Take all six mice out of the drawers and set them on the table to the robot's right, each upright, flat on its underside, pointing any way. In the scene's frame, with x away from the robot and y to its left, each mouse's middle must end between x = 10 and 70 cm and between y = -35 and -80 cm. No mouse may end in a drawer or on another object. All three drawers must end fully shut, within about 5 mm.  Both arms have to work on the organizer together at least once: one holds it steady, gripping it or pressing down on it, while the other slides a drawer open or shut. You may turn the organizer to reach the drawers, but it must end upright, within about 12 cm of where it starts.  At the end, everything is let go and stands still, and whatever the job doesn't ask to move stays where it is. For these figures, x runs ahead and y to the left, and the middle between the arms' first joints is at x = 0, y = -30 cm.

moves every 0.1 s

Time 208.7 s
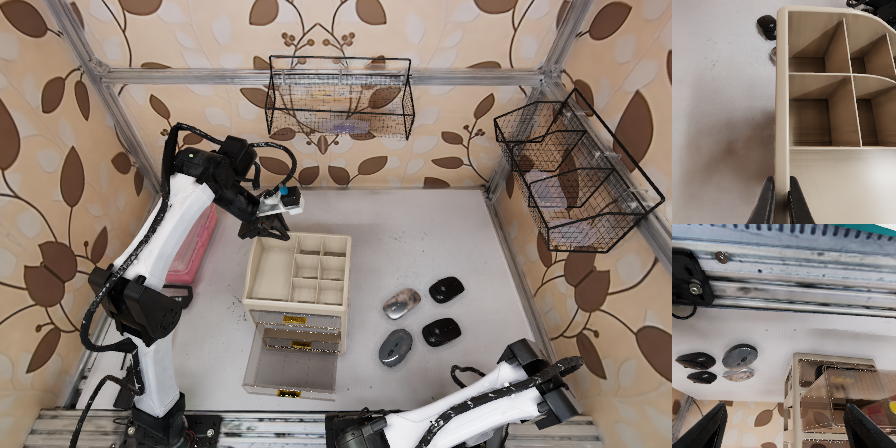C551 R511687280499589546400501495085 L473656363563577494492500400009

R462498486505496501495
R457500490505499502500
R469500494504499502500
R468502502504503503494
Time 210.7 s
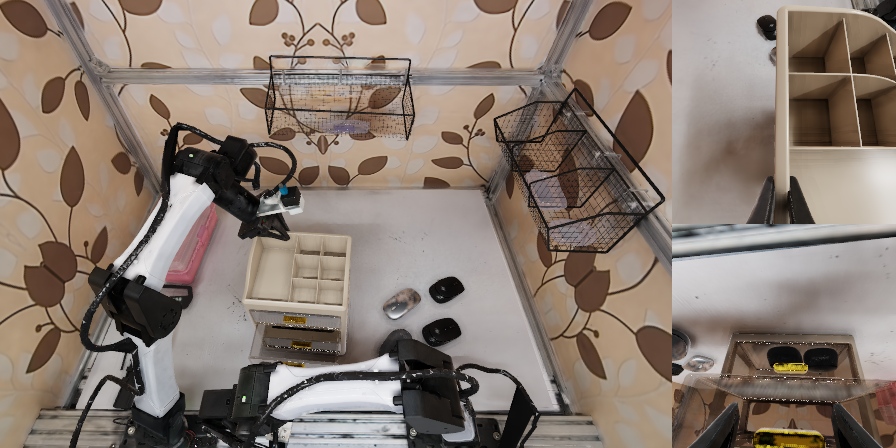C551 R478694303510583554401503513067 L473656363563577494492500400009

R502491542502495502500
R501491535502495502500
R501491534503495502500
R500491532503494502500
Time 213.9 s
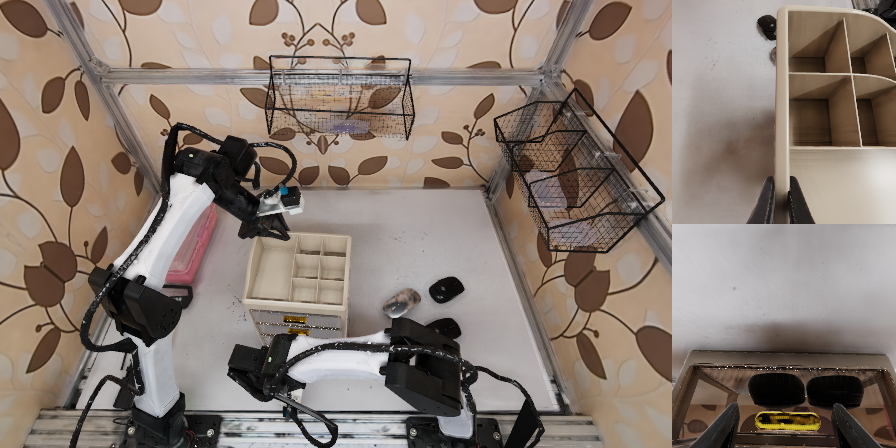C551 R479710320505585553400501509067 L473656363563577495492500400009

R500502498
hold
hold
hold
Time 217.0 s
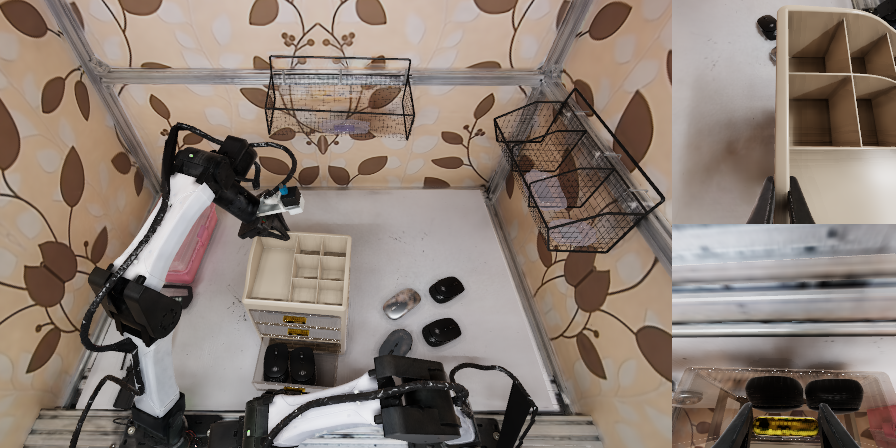C551 R476711295505585552400501508047 L473656363563577495492500400009

R500499485
R501499485
R501499485
R501499485
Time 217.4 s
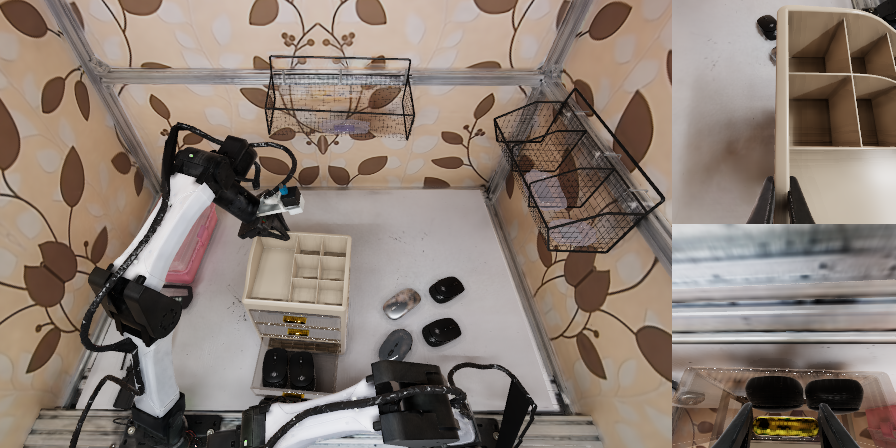C551 R476711292505585552400501508047 L473656363563577495492500400009

R501499486
R501499489
R501499492
R501499493
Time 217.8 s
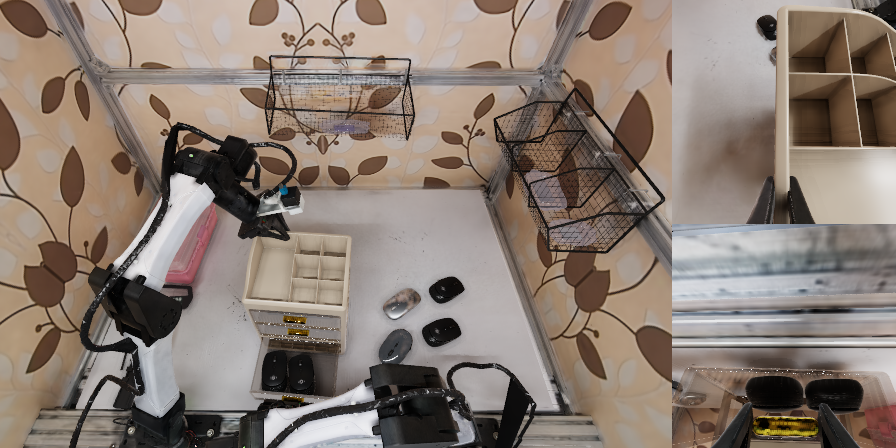C551 R476711290505585552400501508047 L473656363563577495492500400009

R501499494
R501499495
R502499497
R502499499
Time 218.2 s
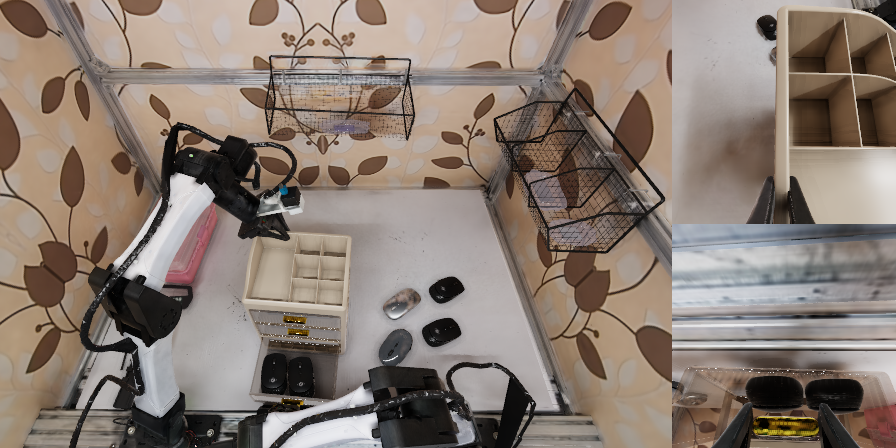C551 R476711289505585552400501508047 L473656363563577495492500400009

R502499499
R502499499
R502499499
R502499499
R502499499
R501499499
R501499499
R501499499
R501498500
R501498500500500500514
R501499500500500500514
R499499500500499500510
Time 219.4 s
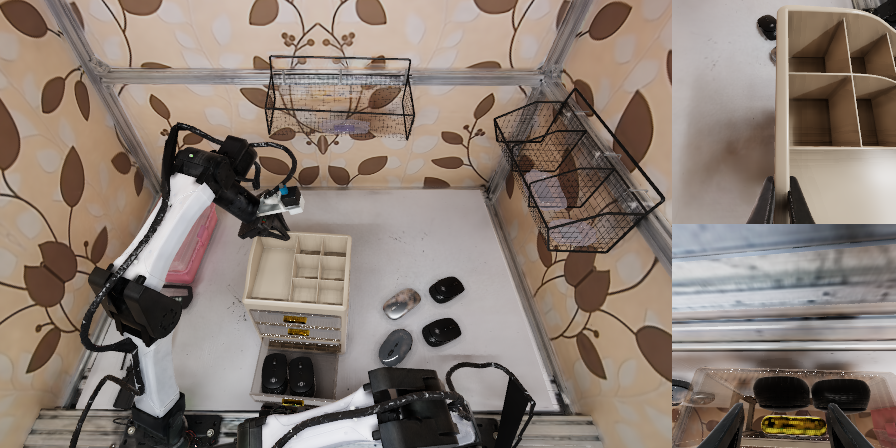C551 R478711288508585552401502511060 L473656363563577495492500400009

R495500502
R494500502500497502500
R494500502500497501500
R494485498500497502500
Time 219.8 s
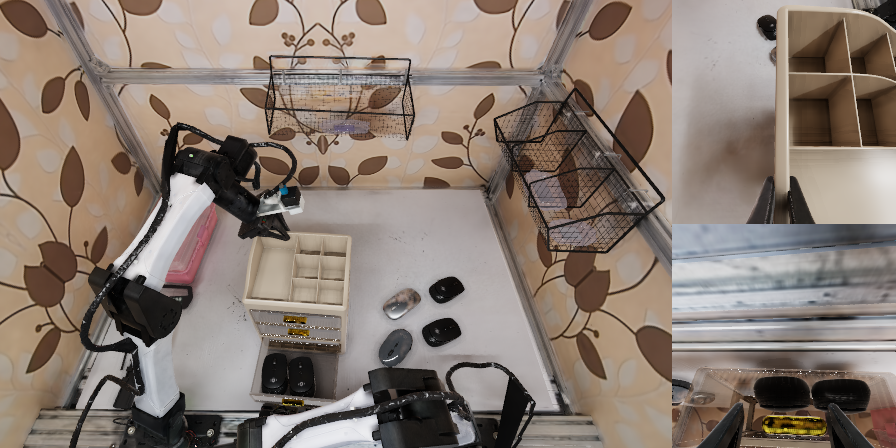C551 R477711288508585552401502511060 L473656363563577495492500400009

R494469494
R497463499496495503500
R504463506492493503500
R512474514487490503500
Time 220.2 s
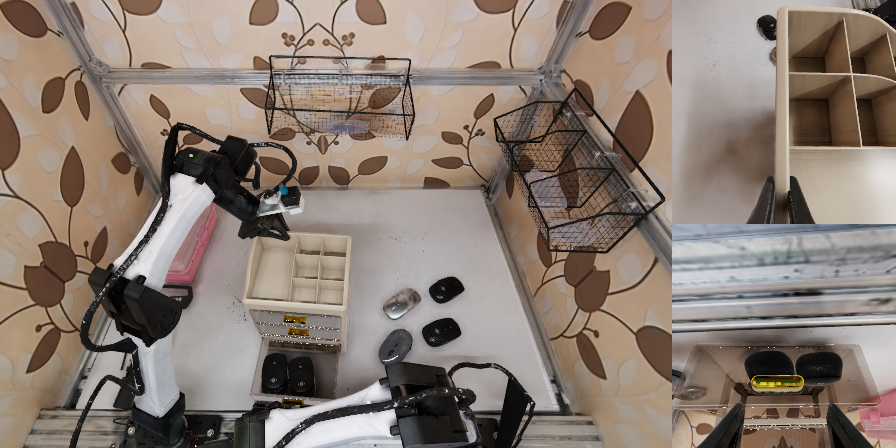C551 R475701288500587548400497506060 L473656363563577495492500400009

R514484520483488504500
R512495521481486504500
R506500517480484506500
R501501512480483508508
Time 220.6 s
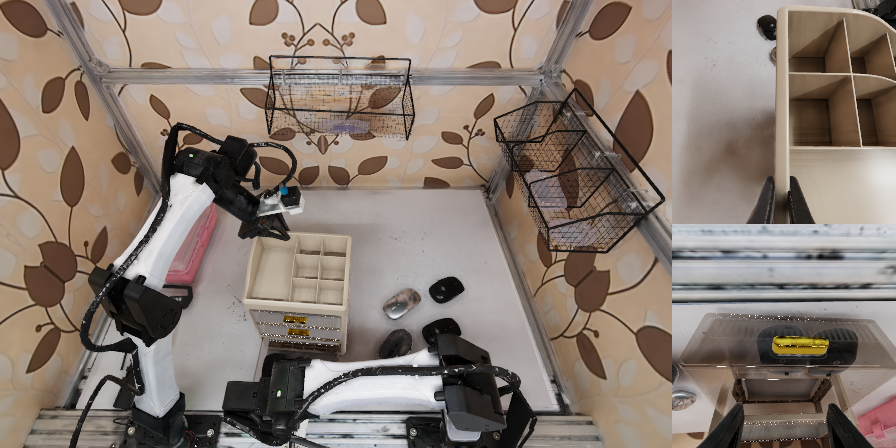C551 R480697296495593535400494500060 L473656363563577495492500400009

R499501508482484509508
R498500505484485508500
R496500500489488507500
R497501499491490506506
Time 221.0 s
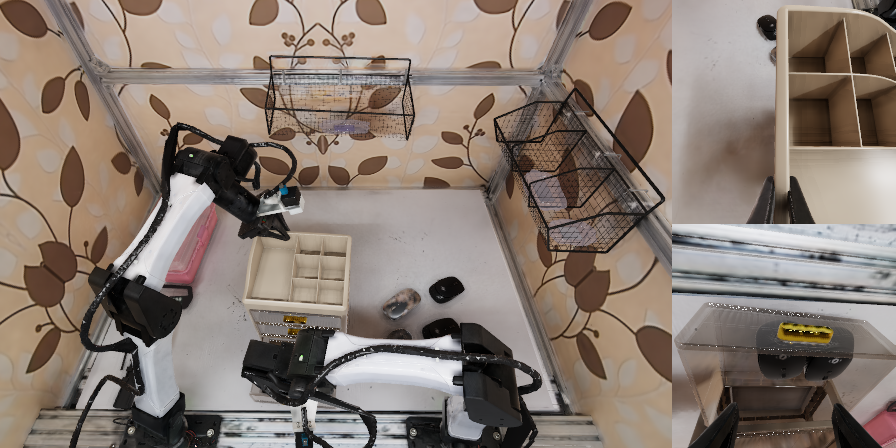C551 R481697300485597519401487490069 L473656363563577495492500400009

R499502500491491505506
R500501503491492505500
R501499505491493506500
R501499504491492506500
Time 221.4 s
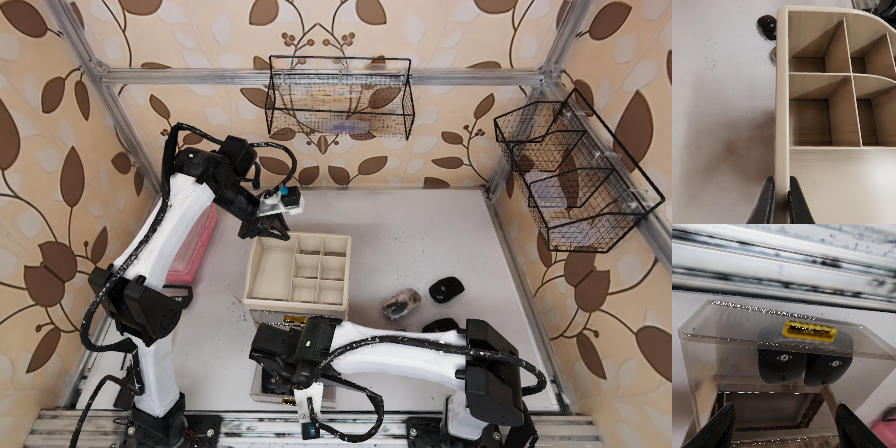C551 R482697302482598510402484486073 L473656363563577495492500400009

R500499501493494505500
R499499499495495504500
R499500496497496503500
R499500497498498503500
